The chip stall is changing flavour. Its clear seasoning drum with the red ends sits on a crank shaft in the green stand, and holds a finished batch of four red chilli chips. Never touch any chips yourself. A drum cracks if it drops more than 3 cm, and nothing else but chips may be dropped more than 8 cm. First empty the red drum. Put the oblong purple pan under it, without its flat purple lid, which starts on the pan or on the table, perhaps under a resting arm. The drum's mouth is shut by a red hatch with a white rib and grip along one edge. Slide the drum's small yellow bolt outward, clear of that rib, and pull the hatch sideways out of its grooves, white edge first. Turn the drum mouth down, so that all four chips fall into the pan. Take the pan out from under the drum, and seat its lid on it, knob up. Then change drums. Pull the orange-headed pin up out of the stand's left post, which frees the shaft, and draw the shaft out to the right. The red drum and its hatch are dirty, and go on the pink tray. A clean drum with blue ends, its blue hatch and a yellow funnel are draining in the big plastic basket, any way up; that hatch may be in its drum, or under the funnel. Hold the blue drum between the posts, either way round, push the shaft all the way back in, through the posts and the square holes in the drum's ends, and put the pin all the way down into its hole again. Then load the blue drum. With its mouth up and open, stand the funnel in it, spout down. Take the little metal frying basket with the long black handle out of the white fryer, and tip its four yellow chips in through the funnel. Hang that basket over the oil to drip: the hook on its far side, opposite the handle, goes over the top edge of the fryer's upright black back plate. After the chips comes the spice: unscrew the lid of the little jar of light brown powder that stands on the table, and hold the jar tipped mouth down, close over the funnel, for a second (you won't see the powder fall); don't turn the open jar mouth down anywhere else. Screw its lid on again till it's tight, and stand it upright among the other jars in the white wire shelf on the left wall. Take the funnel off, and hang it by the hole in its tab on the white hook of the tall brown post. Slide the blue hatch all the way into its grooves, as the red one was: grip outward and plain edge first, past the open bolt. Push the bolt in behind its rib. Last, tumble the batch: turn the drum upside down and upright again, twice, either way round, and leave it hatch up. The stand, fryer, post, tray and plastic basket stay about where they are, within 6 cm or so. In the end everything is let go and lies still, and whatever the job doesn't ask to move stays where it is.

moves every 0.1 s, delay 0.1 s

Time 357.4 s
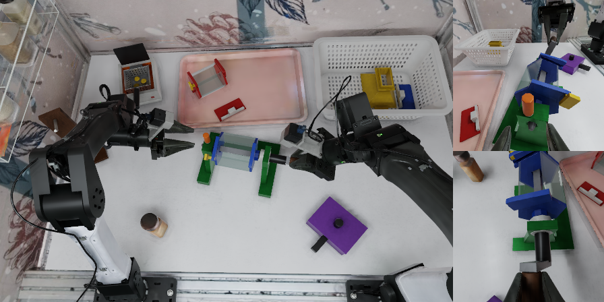C566 R525689320432572512525508597020 L467689339597524502501501400035

R503498513508499501490
R503498514508499501490 L498501500
R503498514508499501490
R503498514508499501490
R503498514508499501490
R503498514508499501490 L499501501
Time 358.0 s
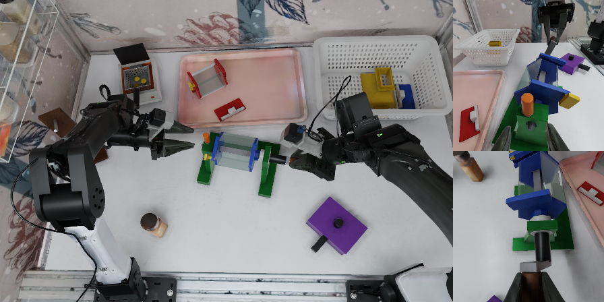C566 R525689320432572512524508597020 L467689339597524502501501400035

R503498514508499501490
R503498514508499501490
R503498514507499501490
R503498515507499501490
R504497516508499501490
R504497519508499501490
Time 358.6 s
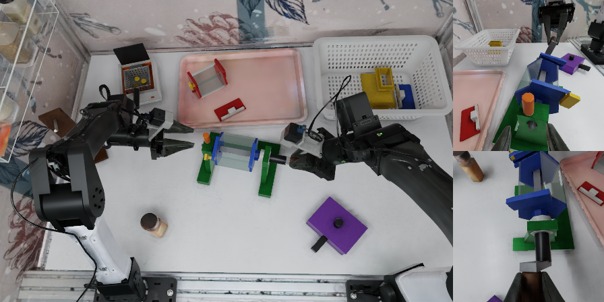C566 R525689320431572511524508597020 L467689339597524502501501400035

R504497522509500501490
R504497520508499501490
R504498521509500501490
R504498521510500501490
